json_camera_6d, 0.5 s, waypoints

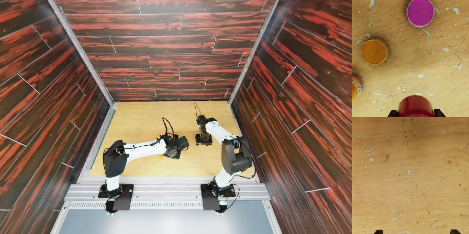R 184 196 870, 2 66 75, 100 0 -2, 55. L -18 250 828, 4 43 90, 97 18 -13, 31. Camera 884, 0 -62 -79
{"right": {"position": [0.184, 0.196, 0.870], "rotation": [0.011, -0.755, 0.656, 1.000, -0.005, -0.022], "gripper": 0.055}, "left": {"position": [-0.018, 0.250, 0.828], "rotation": [0.220, -0.886, 0.408, 0.975, 0.181, -0.132], "gripper": 0.031}}

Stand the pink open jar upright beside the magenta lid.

{"right": {"position": [0.219, 0.192, 0.861], "rotation": [-0.002, -0.779, 0.628, 1.000, -0.005, -0.003], "gripper": 0.056}, "left": {"position": [0.001, 0.185, 0.881], "rotation": [0.218, -0.877, 0.427, 0.975, 0.177, -0.134], "gripper": 0.018}}
